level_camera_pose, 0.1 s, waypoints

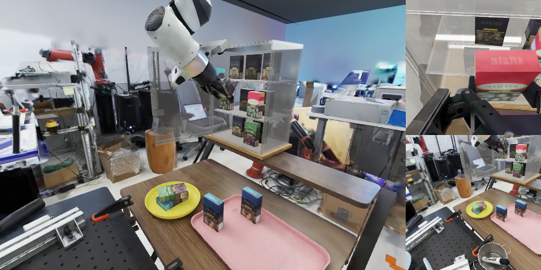R 80 94 711, 58 62 53, 67 0 -74, 58. Camera 427, 0 32 95, 100 0 0
R520524428558562553567500426058

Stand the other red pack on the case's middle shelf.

R520527429559564549565499424058
